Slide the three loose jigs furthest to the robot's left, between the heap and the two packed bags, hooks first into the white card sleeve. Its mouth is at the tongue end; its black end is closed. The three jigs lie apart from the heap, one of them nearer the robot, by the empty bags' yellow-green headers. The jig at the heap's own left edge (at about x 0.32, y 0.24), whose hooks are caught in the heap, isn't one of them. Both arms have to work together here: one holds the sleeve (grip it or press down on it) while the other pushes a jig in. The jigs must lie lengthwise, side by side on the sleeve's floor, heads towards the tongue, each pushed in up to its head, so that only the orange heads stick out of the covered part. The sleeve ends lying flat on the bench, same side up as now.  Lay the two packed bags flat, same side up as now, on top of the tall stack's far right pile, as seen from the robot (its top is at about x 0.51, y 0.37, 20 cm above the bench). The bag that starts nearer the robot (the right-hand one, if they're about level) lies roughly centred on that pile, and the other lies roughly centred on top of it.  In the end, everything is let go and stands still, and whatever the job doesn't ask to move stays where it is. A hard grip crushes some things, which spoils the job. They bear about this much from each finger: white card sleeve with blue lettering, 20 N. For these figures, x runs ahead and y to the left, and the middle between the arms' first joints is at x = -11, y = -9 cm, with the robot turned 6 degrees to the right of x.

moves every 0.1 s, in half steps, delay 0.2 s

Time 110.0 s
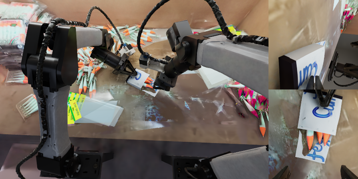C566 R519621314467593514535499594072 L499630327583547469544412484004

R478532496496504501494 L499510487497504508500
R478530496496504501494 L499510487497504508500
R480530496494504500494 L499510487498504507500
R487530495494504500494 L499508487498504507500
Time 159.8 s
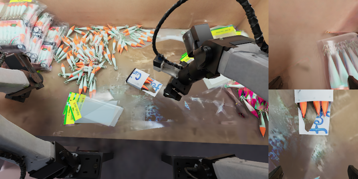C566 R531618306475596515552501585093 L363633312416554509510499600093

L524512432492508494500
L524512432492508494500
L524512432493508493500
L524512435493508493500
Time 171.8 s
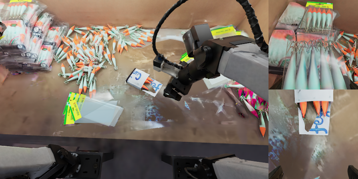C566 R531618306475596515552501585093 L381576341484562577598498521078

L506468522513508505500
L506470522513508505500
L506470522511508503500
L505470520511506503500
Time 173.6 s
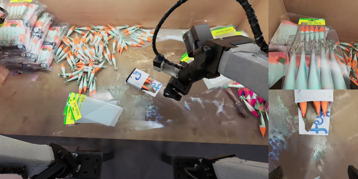C566 R531618306475596515552501585093 L382572355490557581599498514078

L474510578494492500500
L477518575493492498500
L480528570492492497500
L483536559489492497500
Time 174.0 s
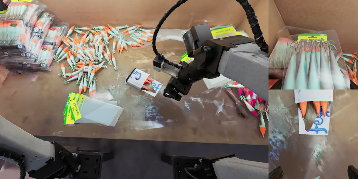C566 R531618306475596515552501585093 L379571370489555583599500513078

L485544543489490497500
L487546531489490497500
L489546521489492497500
L488540516492492497500
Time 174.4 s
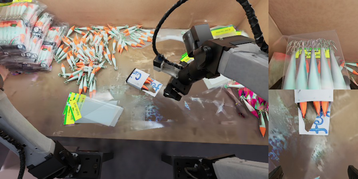C566 R531618306475596515552501585093 L377573382489555583599500513078

L488532508492492497500
L491532502492492497500
L491528502493494498500
L491530502494494500500
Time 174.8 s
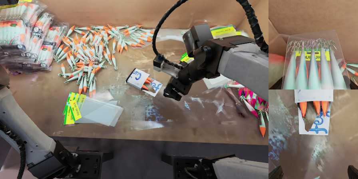C566 R531618306475596515552501585093 L377577385489556582599499514078

L493534504494494500500
L493534504494494500500
L491538502494494500500
L490542501493494498500
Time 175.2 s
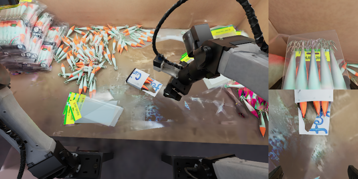C566 R531618306475596515552501585093 L377578386489556582599499514078

L490542498493494498500
L490534498493494498500
L490530498493494498500
L490526498494492500500
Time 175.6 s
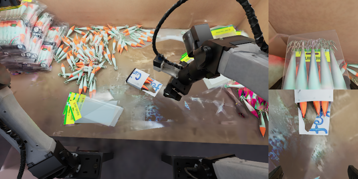C566 R531618306475596515552501585093 L377580386489556582599499514078

L490526498494494500500
L493524498496494498500
L496520498496496498500
L497514500
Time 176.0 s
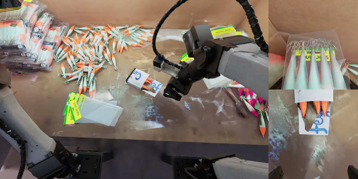C566 R531618306475596515552501585093 L376581386488557581599500515078

L500504500
hold
hold
hold
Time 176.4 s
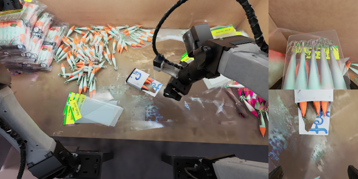C566 R531618306475596515552501585093 L375583386487558580599499517078

L500498500500500500516
L500498500500500500516
L500496500500500500511
hold
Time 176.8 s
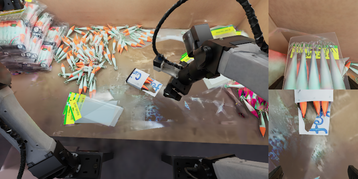C566 R531618306475596515552501585093 L376584386487558580599499517082

hold
hold
hold
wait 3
L501500499
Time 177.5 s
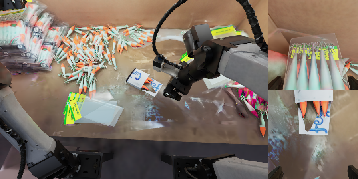C566 R531618306475596515552501585093 L376583386486558580599500517093

L501500499
L501486499
L500474500500500500500
L502460493503500500500
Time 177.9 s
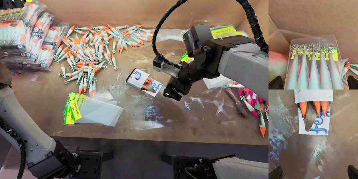C566 R531618306475596515552501585093 L375582386486558580599500517093

L503452486
L506460462
L510454442
L516468417
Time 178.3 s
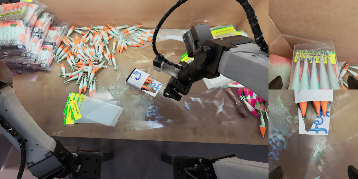C566 R531618306475596515552501585093 L375576386486557581599500517093

L517452400501502501500
L510434410510502505500
L508428417515504508500
L514444417512506508500
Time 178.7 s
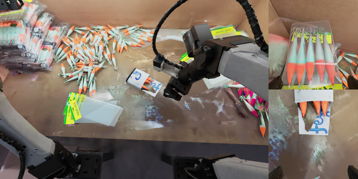C566 R531618306475596515552501585093 L379579375488563576598497518093

L520462412508506506500
L514464438508506506500
L512462445511506506500
L512464451512506508500
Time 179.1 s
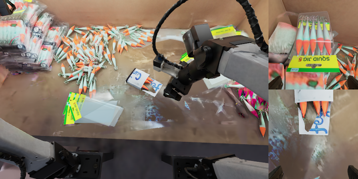C566 R531618306475596515552501585093 L380575362487563577598497519093

L515474443508506506500
L512468448510506508500
L510462458511506506500
L510466464511506506500
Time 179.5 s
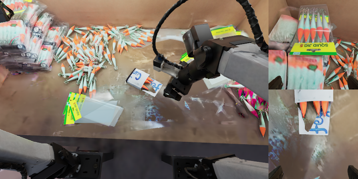C566 R531618306475596515552501585093 L382575354487562577598497519093

L510472469508506506500
L510476469508506506500
L510476472508506506500
L510478469508506506500
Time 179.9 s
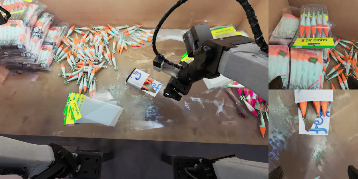C566 R531618306475596515552501585093 L382573350487561578598497519093

L510474472508506506500
L508474476508506506500
L508474482508506506500
L508476485507506505500
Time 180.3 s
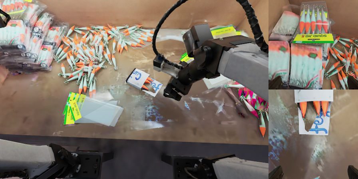C566 R531618306475596515552501585093 L383573347487561578598497519093

L508478488507506505500
L506478486507506505500
L506478486507504505500
L505480490507504505500
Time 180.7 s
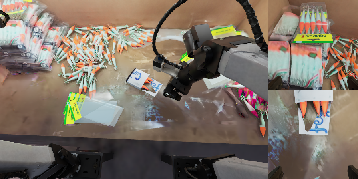C566 R531618306475596515552501585093 L383573347487561578598497518093

L504484496506504503500
L501494501
hold
L500506500
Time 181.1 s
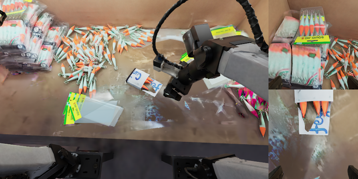C566 R531618306475596515552501585093 L384569345487558581599499516093

L500506500
L500504500
hold
hold
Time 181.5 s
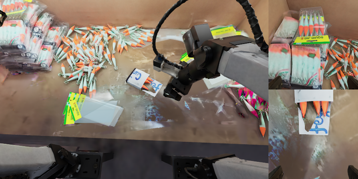C566 R531618306475596515552501585093 L384570345488558581599499516093

hold
hold
hold
hold
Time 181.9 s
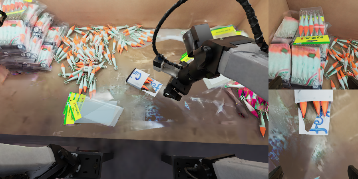C566 R531618306475596515552501585093 L384570345488558581599499516093

hold
hold
hold
hold
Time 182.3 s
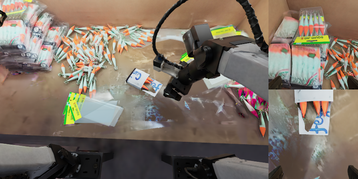C566 R531618306475596515552501585093 L384570345488558581599499516093

hold
hold
hold
hold
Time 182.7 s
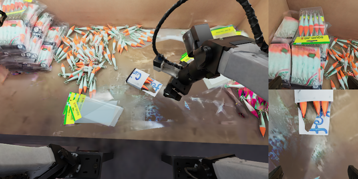C566 R531618306475596515552501585093 L384570345488558581599499516093

done
